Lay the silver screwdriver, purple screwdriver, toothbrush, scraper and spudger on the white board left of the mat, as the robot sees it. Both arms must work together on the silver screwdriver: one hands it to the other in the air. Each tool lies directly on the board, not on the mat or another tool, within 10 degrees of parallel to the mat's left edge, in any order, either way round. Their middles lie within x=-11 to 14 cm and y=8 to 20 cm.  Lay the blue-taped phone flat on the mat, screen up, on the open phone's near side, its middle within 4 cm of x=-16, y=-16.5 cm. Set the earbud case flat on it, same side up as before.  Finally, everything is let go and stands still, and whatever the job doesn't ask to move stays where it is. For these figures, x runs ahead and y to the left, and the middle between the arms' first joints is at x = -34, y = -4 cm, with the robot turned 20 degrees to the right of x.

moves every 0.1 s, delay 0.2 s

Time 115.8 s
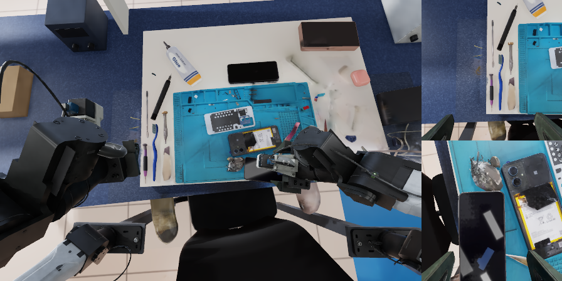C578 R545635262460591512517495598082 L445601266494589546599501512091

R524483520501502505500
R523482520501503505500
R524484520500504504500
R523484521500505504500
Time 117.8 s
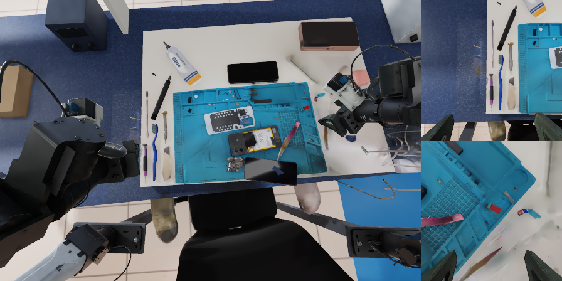C578 R587631300473591532572497569077 L445601266494589546599501512091

R529497526500519501500
R529498525500519501500
R529497526500518501500
R529498525500518502500
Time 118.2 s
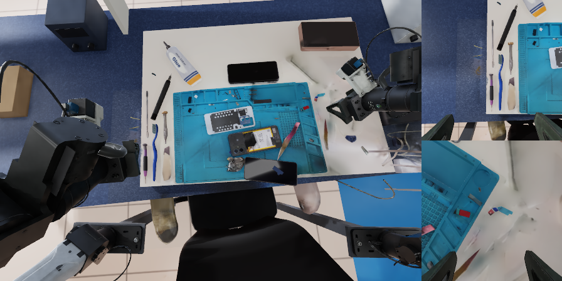C578 R595631308479591537584497555077 L445601266494589546599501512091

R530498525500517502500
R530499523499515501500
R530500524499514501500
R530501523499512501495
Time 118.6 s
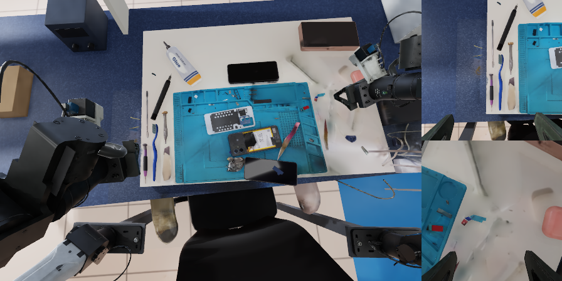C578 R603631316485590540592497540077 L445601266494589546599501512091

R530502522499512501495
R530503522499510501500
R529503522499509501500
R522502514499506501500
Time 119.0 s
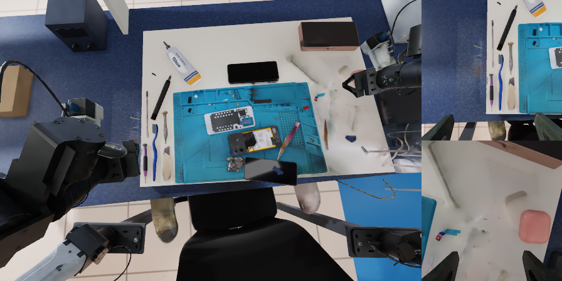C578 R611632325490591541596498529073 L445601266494589546599501512091

R520502511500505501500
R518502510500503501500
R518503512500503501500
R516503509
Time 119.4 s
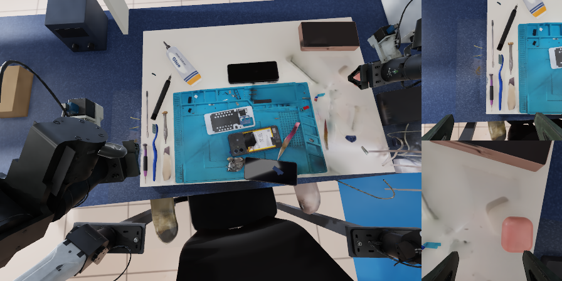C578 R617633330492591542597498523073 L445601266494589546599501512091

R513503506
R511502505
R511502505
R511503504499501501500
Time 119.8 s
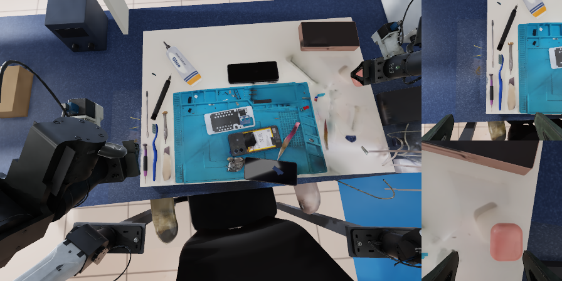C578 R621635333494590542598498520073 L445601266494589546599501512091

R512503504
R511503504
R510502503
R508501501
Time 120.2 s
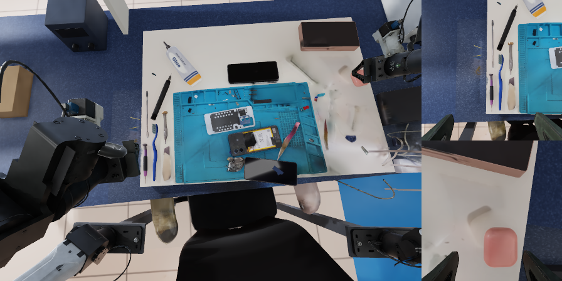C578 R623636335494590542598497519073 L445601266494589546599501512091

R506500499
R505499499
R505499499
R505499499
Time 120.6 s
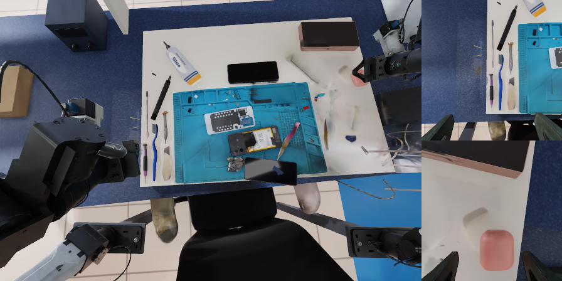C578 R624636336494591542598497519073 L445601266494589546599501512091

R504499499
hold
hold
hold
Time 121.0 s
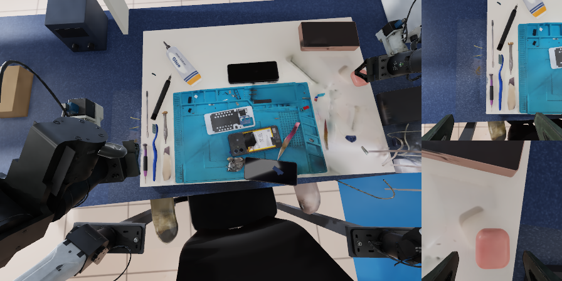C578 R625636336495591542598497519073 L445601266494589546599501512091

hold
hold
hold
hold
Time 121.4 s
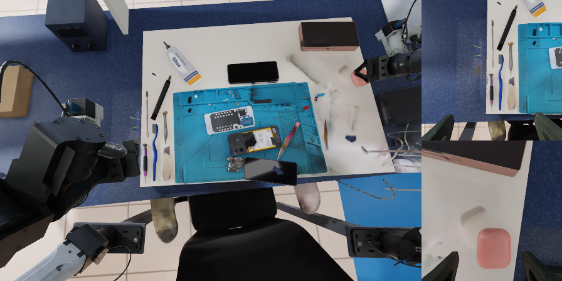C578 R625636336493591542598498519073 L445601266494589546599501512091

R504507499498501500500
R506513498497501500500
R506514499497501500500
R505515498497500500500
R502513498497500500500
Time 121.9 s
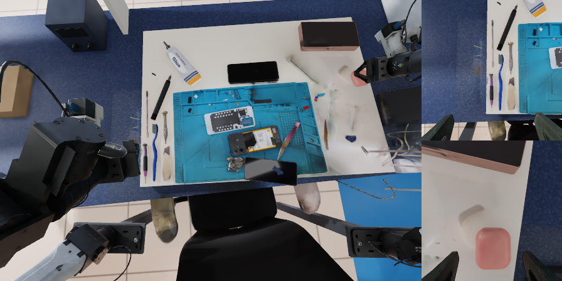C578 R626638336493591540598499519073 L445601266494589546599501512091

R500512498
R500509499
R500509499498500500500
R500510498
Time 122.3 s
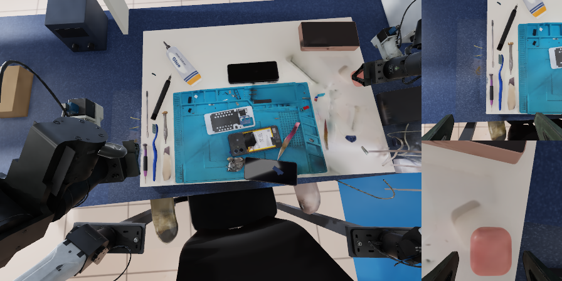C578 R626642335493593537598500519073 L445601266494589546599501512091

R500509499
R500508499498500500500
R500508499
R500508499
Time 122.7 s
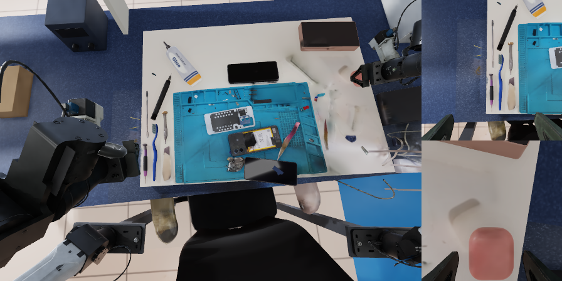C578 R626644335493593536598500519073 L445601266494589546599501512091

R500506499
R500504499
R500504499
R500504499
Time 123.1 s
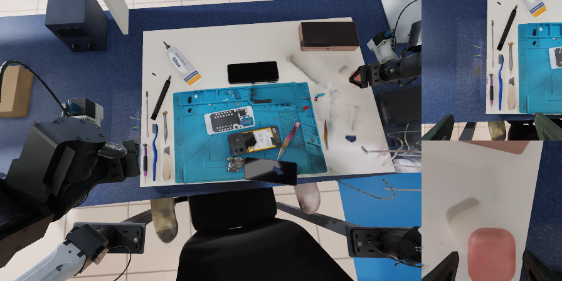C578 R626645334493593535598500519073 L445601266494589546599501512091

R500504499
R500504499
R500504499
R500504499
R500504498
R500504498
R500503498
R500503497
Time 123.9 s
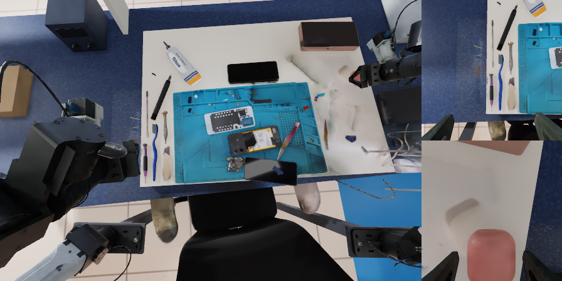C578 R626645335493593535598500519073 L445601266494589546599501512091

R500503497
R500503497
R500502498
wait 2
R500501499499500500460
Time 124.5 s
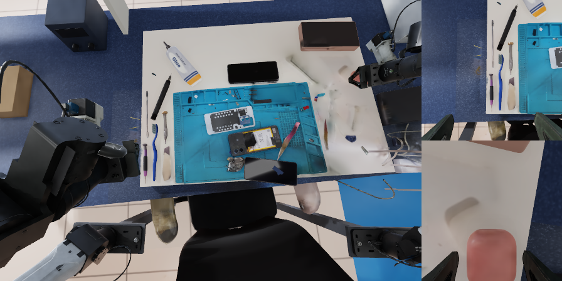C578 R626646334493593535598500519073 L445601266494589546599501512091

R500500499499500500460
R500500499499500500460
R500500499499500500460
R500500500499500500460
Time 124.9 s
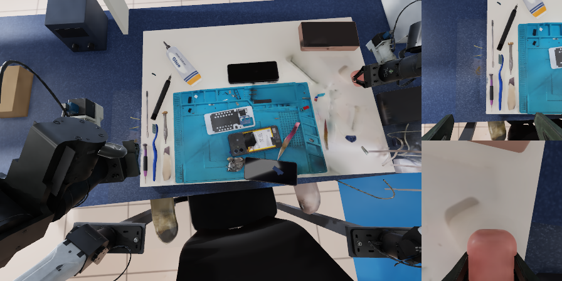C578 R626646334493593535598500519045 L445601266494589546599501512091

R500500499499500500460
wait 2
R500494502501500499490
R500490502502500499490
R501475502505500499490
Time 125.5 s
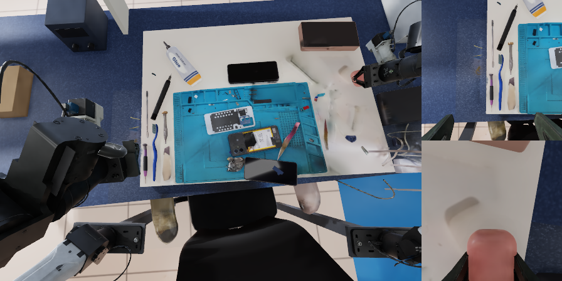C578 R626646334493594535598500519045 L445601266494589546599501512091

R501460502508500499490
R493457495508500500490
R485456490509501500490
R478458485509501500490
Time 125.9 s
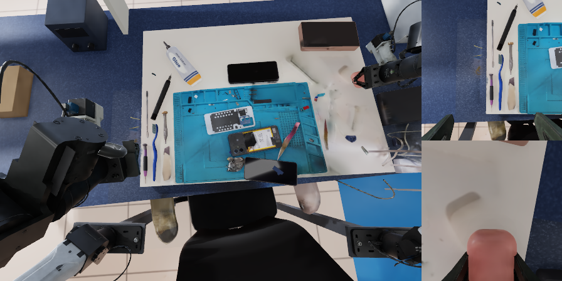C578 R626645333493594533598501519045 L445601266494589546599501512091

R473464483508502500490
R470469482507502500490
R472471482507503500490
R474472482507504500490
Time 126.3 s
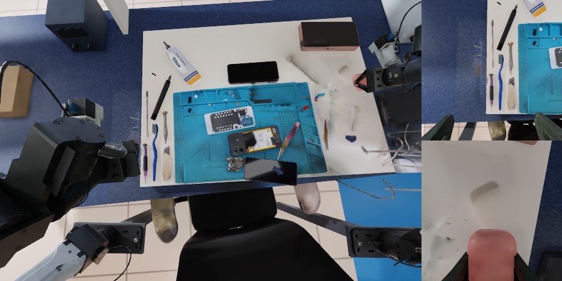C578 R620639326492594534598501520045 L445601266494589546599501512091

R475473482507505500490
R475473482507506500490
R474475482507506500490
R475476481507507500490
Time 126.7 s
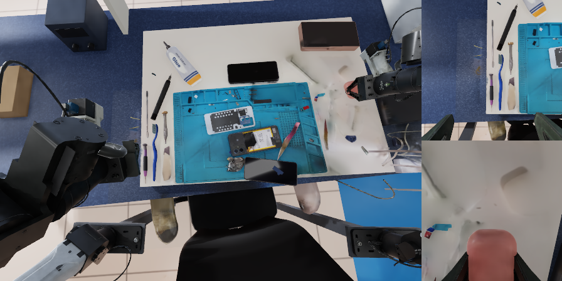C578 R611637319492594534598502519045 L445601266494589546599501512091

R475477481507507501490
R475477481507508501490
R475478482507508502490
R475479481507509502490
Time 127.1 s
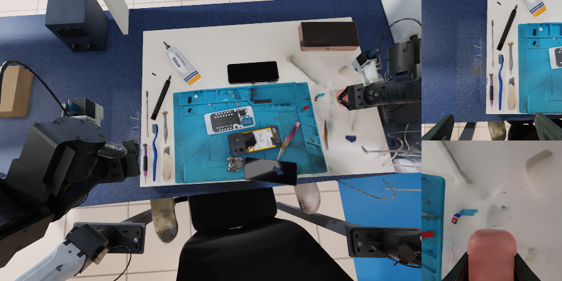C578 R603636311493594533599502516045 L445601266494589546599501512091

R476480481507509502490
R476480481507509502490
R476480481507509502490
R476481480507509502490
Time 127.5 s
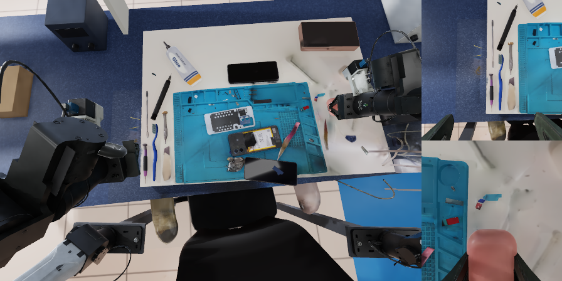C578 R594635303493594533599503512045 L445601266494589546599501512091

R477482479507510502490
R478483478506510502490
R478483478506510503490
R478483478505510503490
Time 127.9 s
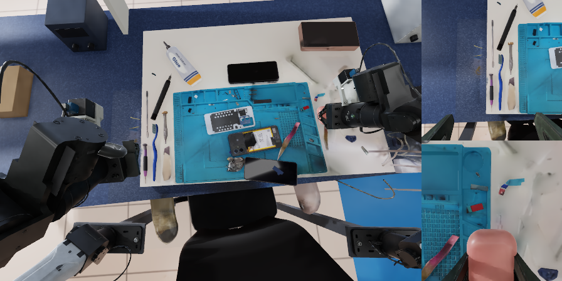C578 R584634296494594534600504507045 L445601266494589546599501512091

R479483478505510503490
R478484478506510503490
R478484478506510503490
R479485477506510503490
